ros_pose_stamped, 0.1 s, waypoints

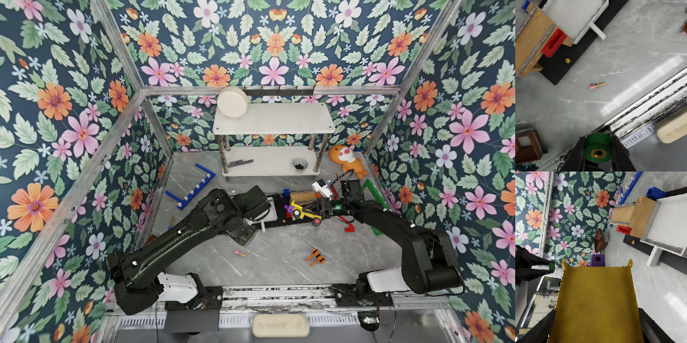R 257 -109 192, 1 98 -20, 31 -20 -93, 68. L 146 125 262, 22 -9 -97, -64 -76 -7, 25. Camera -125 84 908, 63 -1 -78, -2 -100 0
right_pose: {position: {x: 0.2567, y: -0.1085, z: 0.1923}, orientation: {x: -0.766, y: -0.120, z: -0.105, w: 0.623}}
right_gripper: {position: 0.0680}
left_pose: {position: {x: 0.1463, y: 0.1253, z: 0.2621}, orientation: {x: 0.932, y: -0.343, z: 0.117, w: 0.004}}
left_gripper: {position: 0.0250}

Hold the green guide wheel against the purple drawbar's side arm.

right_pose: {position: {x: 0.2310, y: -0.1072, z: 0.1985}, orientation: {x: -0.760, y: -0.125, z: -0.081, w: 0.632}}
right_gripper: {position: 0.0524}
left_pose: {position: {x: 0.1592, y: 0.0926, z: 0.2617}, orientation: {x: 0.960, y: -0.268, z: 0.069, w: 0.032}}
left_gripper: {position: 0.0090}
